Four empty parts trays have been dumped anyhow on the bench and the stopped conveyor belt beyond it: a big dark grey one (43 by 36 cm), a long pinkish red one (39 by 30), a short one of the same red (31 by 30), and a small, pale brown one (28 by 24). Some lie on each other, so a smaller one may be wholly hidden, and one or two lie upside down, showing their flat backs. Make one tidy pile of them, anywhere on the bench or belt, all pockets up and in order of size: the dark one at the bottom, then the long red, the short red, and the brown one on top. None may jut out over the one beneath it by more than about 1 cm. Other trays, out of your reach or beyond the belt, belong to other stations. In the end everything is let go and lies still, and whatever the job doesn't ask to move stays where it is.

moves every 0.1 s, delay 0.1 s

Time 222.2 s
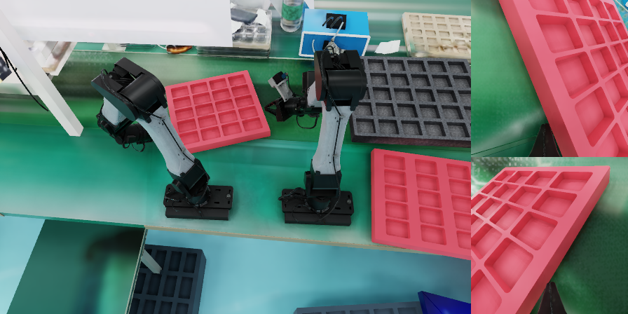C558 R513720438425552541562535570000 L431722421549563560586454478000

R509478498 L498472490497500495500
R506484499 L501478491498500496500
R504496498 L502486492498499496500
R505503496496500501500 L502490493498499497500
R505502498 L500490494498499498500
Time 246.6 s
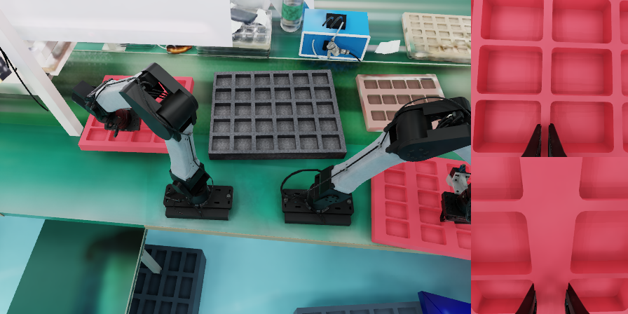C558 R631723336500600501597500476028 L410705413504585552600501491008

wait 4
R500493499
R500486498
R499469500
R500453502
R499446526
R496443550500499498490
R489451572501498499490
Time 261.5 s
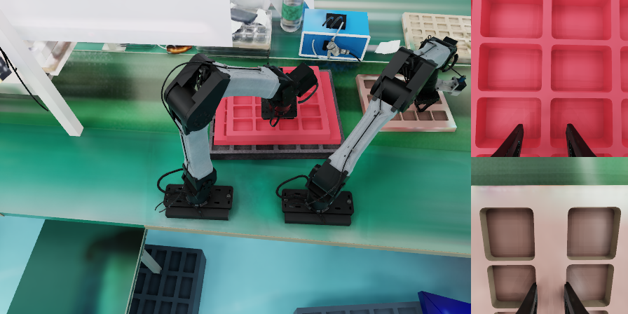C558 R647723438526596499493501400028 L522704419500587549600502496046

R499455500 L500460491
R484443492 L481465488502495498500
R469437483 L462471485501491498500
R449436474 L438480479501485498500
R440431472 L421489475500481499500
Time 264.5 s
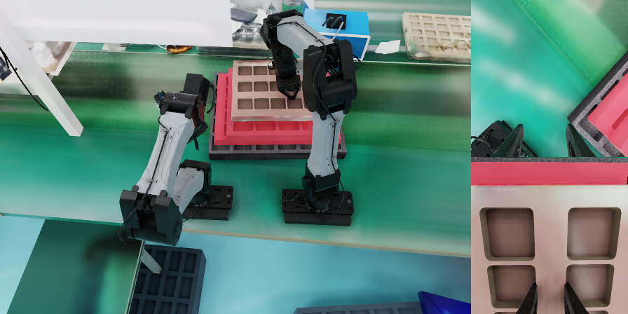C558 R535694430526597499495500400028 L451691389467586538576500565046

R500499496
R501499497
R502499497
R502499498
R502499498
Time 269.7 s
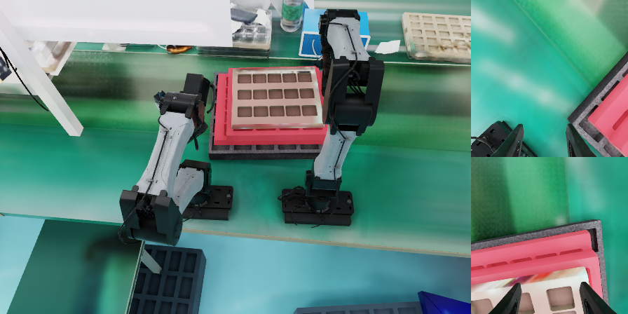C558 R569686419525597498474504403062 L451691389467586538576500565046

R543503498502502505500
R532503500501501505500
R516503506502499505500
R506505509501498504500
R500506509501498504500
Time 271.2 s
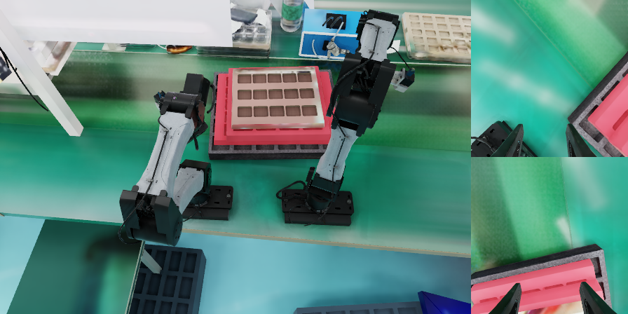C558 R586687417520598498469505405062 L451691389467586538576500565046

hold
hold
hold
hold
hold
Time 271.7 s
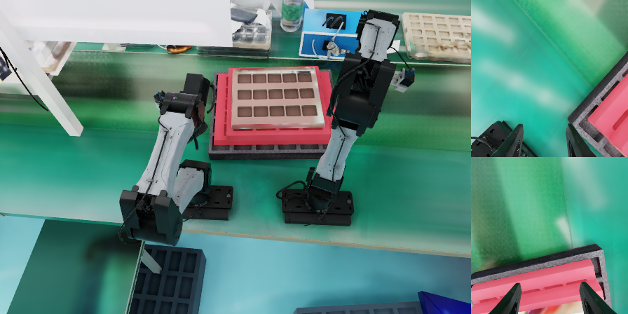C558 R586687417520598498469505405062 L451691389467586538576500565046

hold
hold
hold
hold
hold
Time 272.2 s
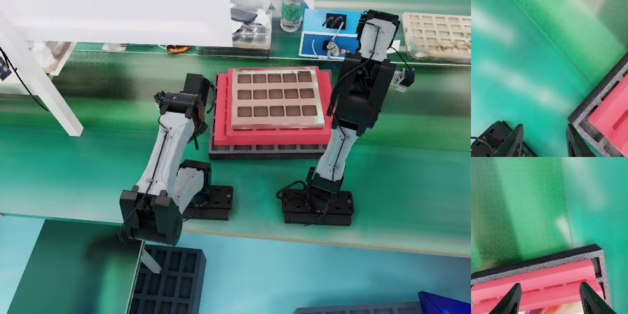C558 R586687417520598498469505405062 L451691389467586538576500565046

done
